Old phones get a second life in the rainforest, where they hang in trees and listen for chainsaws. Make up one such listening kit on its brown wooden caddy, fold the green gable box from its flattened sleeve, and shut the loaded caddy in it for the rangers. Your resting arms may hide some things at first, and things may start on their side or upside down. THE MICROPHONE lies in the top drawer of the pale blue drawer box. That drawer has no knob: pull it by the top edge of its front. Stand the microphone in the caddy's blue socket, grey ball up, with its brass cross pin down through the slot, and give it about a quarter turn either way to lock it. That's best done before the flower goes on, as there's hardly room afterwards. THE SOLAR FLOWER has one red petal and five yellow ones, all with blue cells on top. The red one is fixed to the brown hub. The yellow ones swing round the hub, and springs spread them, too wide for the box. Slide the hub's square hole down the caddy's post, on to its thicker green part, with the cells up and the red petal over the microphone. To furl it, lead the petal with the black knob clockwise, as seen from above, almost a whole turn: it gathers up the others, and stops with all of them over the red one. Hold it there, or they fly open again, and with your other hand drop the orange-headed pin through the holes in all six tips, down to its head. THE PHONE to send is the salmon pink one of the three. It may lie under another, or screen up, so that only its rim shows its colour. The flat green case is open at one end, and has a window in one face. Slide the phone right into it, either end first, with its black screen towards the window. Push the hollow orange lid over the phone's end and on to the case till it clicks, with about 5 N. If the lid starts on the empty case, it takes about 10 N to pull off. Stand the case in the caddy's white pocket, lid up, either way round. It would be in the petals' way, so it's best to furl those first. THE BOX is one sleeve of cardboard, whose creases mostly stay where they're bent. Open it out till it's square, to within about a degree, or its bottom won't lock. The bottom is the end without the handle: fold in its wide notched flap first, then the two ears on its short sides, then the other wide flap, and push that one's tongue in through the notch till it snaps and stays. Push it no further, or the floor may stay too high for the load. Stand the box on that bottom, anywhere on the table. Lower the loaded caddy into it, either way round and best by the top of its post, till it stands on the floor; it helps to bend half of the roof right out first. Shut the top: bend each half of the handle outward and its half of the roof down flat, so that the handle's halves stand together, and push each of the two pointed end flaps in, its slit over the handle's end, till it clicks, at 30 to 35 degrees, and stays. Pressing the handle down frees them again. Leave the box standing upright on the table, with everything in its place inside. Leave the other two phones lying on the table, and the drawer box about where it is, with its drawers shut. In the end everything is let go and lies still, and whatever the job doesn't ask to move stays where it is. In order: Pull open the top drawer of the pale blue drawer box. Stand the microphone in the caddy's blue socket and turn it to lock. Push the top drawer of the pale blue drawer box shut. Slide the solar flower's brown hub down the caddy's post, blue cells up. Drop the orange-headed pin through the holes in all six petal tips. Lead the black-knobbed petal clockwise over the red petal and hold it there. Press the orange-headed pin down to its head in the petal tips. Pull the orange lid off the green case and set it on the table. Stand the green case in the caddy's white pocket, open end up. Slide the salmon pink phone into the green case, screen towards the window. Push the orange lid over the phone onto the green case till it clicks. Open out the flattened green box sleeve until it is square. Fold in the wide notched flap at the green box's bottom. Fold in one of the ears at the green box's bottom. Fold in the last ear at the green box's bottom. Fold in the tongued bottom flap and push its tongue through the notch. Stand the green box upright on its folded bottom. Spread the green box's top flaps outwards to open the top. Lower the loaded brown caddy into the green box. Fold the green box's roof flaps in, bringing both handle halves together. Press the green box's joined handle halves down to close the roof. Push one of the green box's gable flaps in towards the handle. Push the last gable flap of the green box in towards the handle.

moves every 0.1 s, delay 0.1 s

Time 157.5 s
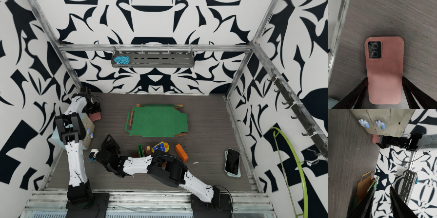C551 R426694356468520593479403514032 L376726418488596527592500539074

L500507499499501499460
L500507499
L500507499
L501506499
L500506499
L500507499
L501506499
L500506499
L500506499
L500506499
L500506499
L500506499
L500506499
L501506499
L500506499499501499514
L500506499499500499508
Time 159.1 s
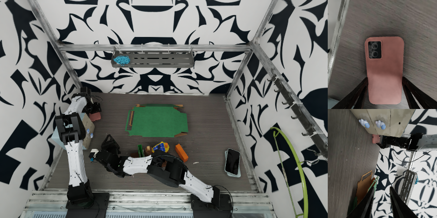C551 R426695356468520593479403514032 L376726418488596527592500539074

L501506499499501499507
L500500500
L500500500500500500500
hold
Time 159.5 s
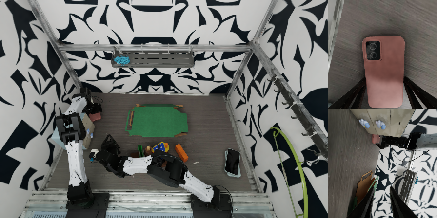C551 R426695356468520593479403514032 L376727418490596526593500537082

hold
L500500500500499500460
L500500500500499500460
L501500499500499500460
